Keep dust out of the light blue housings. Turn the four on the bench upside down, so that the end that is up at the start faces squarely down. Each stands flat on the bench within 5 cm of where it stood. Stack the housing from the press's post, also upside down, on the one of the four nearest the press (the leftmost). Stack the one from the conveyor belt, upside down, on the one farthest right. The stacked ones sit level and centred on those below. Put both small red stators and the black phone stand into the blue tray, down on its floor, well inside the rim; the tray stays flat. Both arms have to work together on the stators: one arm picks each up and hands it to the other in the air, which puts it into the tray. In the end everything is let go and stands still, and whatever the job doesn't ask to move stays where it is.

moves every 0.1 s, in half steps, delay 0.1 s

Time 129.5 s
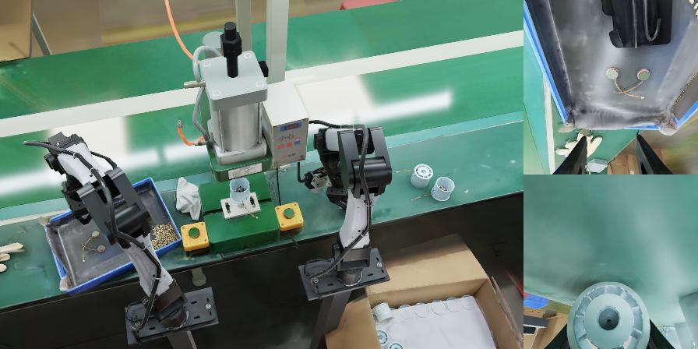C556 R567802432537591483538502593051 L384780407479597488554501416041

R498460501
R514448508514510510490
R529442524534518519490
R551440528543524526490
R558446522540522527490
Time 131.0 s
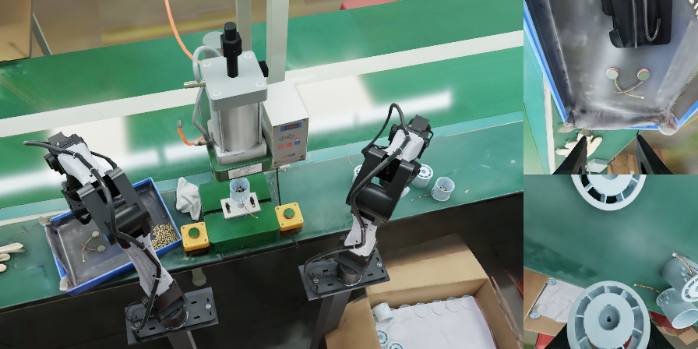C556 R598787435510599512570485570051 L384780407479597488554501416041

R564462546537506518490
R568462547539508518490
R566462546539508518490
R571462546539508518490
R573460546541508517490
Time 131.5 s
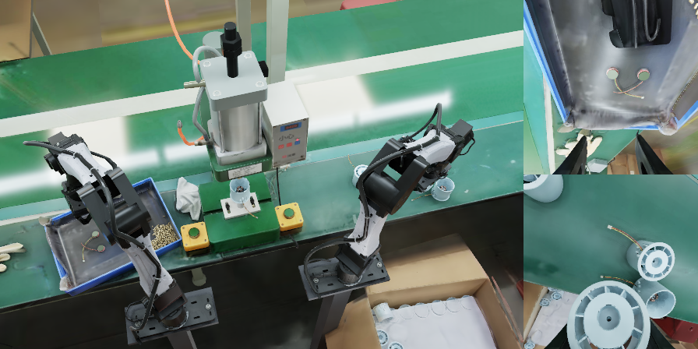C556 R614783439501596528579482558051 L384780407479597488554501416041

R571460546540508515490
R571462544542510515490
R575464545543510518490
R572464542541510517490
R574468542541510517490
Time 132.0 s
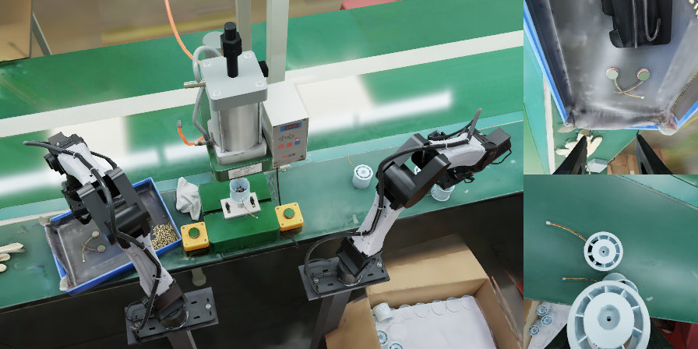C556 R630781443496589545587481545051 L384780407479597488554501416041

R576468543543512516490
R570470539540512515490
R569480535541514519490
R574484534542514521490
R565486529541514519490
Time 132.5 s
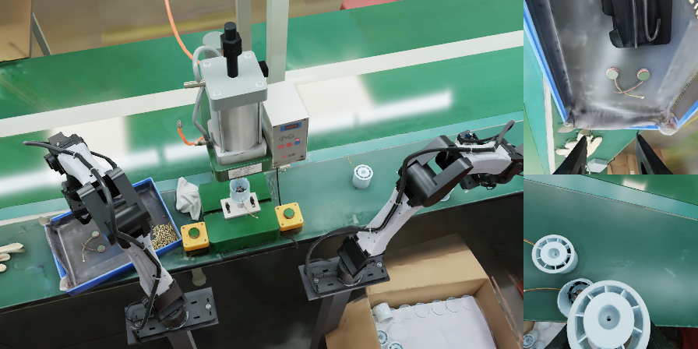C556 R647782447493577563593483532051 L384780407479597488554501416041

R563496529540514521490
R563500529542514521490
R557500527540512521490
R553510520541514525490
R553510520541514525490
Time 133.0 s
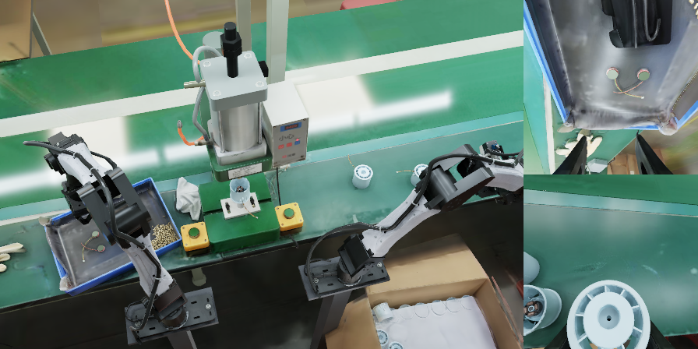C556 R659789449493565576597488520051 L384780407479597488554501416041

R544504520538512522490
R533506517535510524490
R526500517534508521490
R523498514532506521490
R516490510525502517490
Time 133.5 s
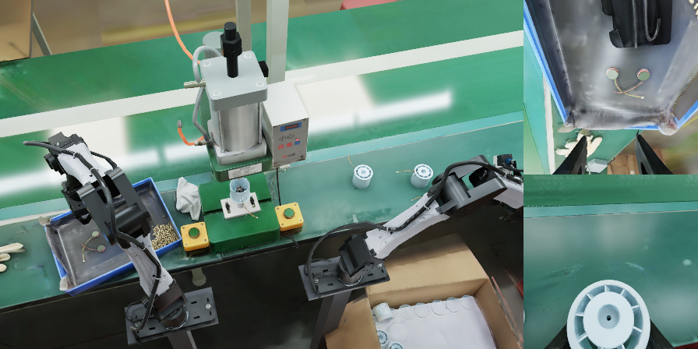C556 R667797450494550586599496509051 L384780407479597488554501416041

R510488509520500511490
R510486511515500504490
R508488510514498502490
R504496507511498505490
R500498506509498504490
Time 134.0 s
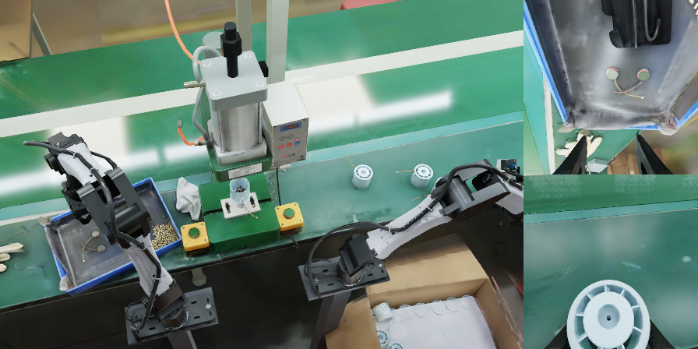C556 R668800450493545589600500508051 L384780407479597488554501416041

R502498507510498503490
R504494507510498503490
R502500507509498504490
R500498506509498504490
R502494507507498504490
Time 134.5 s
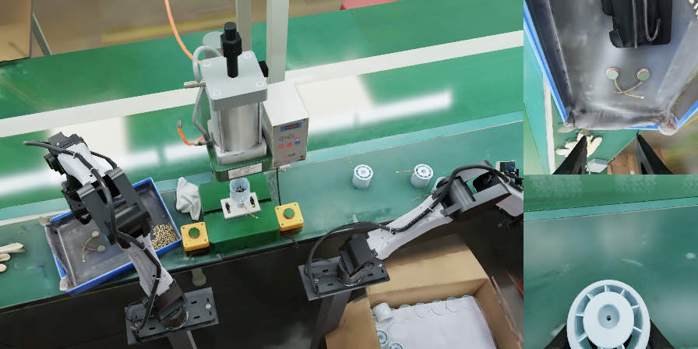C556 R668802450493544589600501508051 L384780407479597488554501416041

R502496507507498504490
R502494507508498502490
R502494507508498502490
R502494507508498502490
R502494507505500503490
R500494506
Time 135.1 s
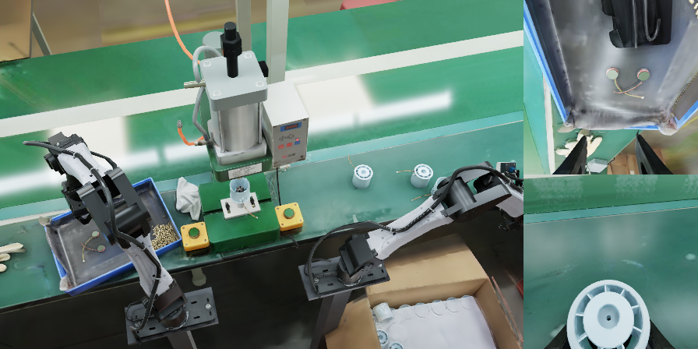C556 R668802451492542590600501508051 L384780407479597488554501416041

R501496504
R499496504
R499496504
R499496502
R499496502
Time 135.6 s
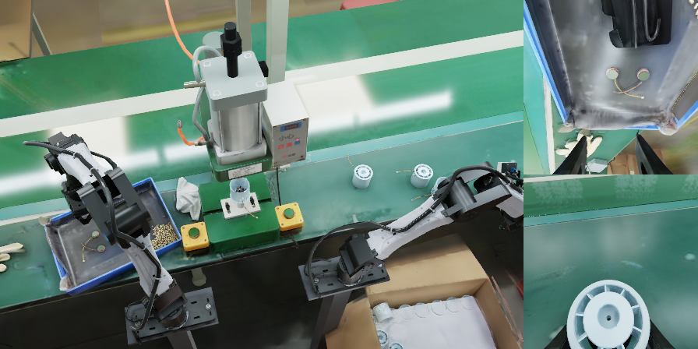C556 R669802451492542591600503508051 L384780407479597488554501416041

R499496502
R500496500
hold
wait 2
R500498500501498498532
R500498500501498498532
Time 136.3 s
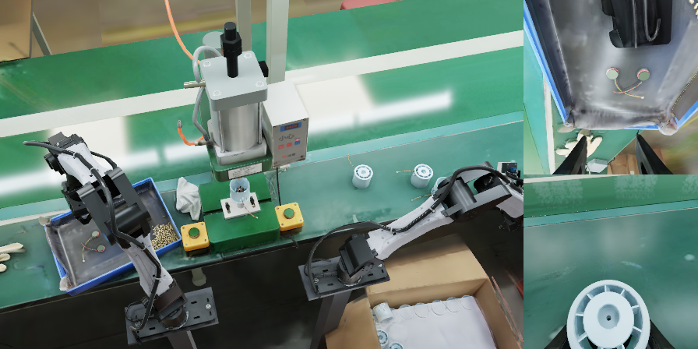C556 R669801451492541591600502508054 L384780407479597488554501416041

R500498500501500498525
hold
hold
hold
R500490485
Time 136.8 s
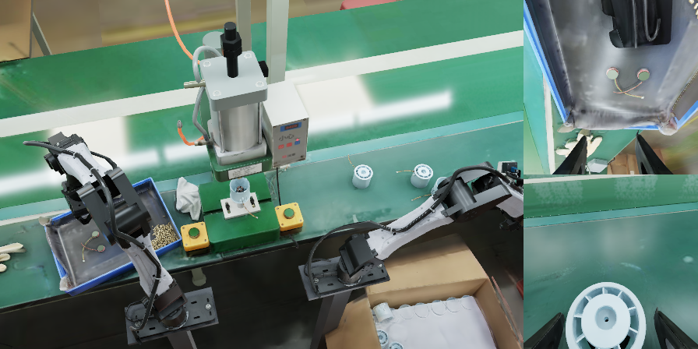C556 R669801451492541591600502508082 L384780407479597488554501416041

R501478473
R503454449499500498508
R513428429502500492508
R506396421505496481500
R491372425508490471500
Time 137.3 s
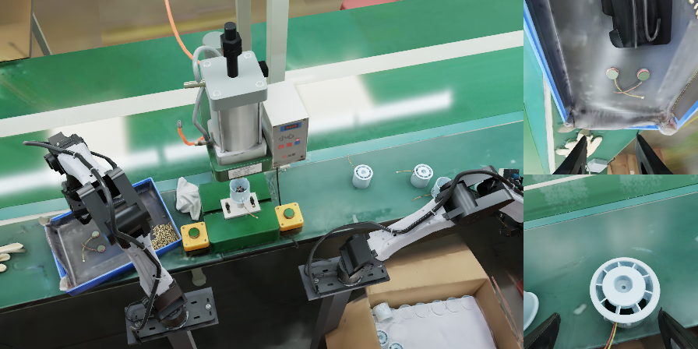C556 R665801443487543590599514507089 L384780407479597488554501416041

R465384453509482467500
R450412478509478465500
R436444491505476472500
R419472493504476485500
R418484497504476486500
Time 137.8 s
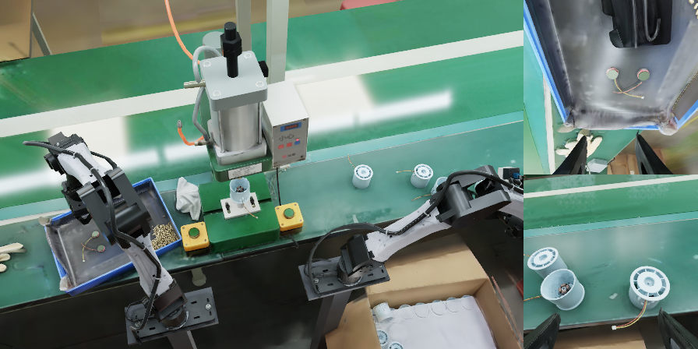C556 R656786435481541589598507517089 L384780407479597488554501416041

R424486499504478486500
R441480503504482485500
R452486510504484486500
R459492514503486488500
R461498515500488492500
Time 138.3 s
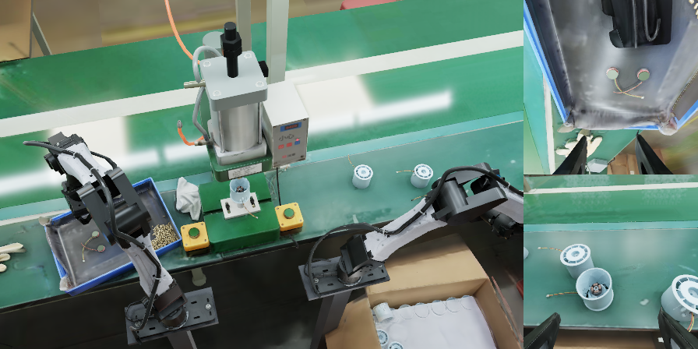C556 R644787434473540588596504528089 L384780407479597488554501416041

R467498514500490492500
R472494511500492492500
R481488508500494494500
R486488507500496494500
R489492510500496494500
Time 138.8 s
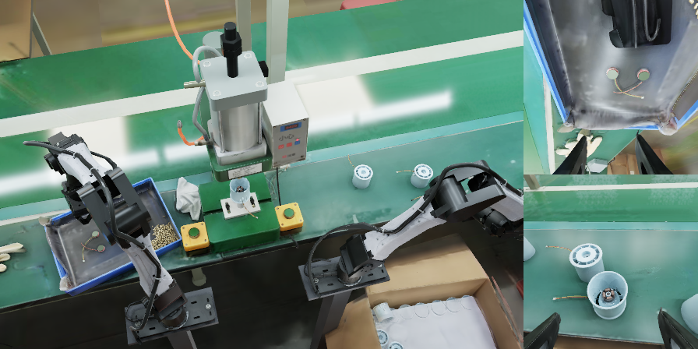C556 R639790436469540586595504532089 L384780407479597488554501416041

R487496511500498494500
R486498513
R485492509
R490484506
R493482504
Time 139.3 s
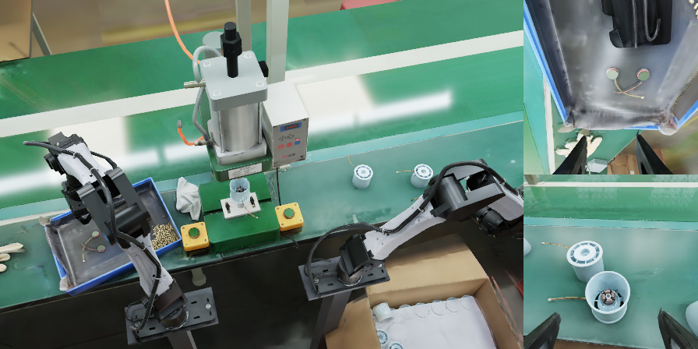C556 R638792438469540586594502533089 L384780407479597488554501416041

R493482504
R493482502
R493482502
R495484503
R496492501
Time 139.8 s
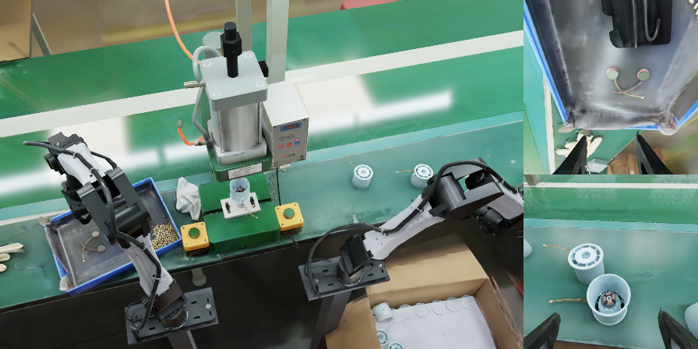C556 R638791438469540586594501533089 L384780407479597488554501416041

R496498501
hold
hold
hold
hold
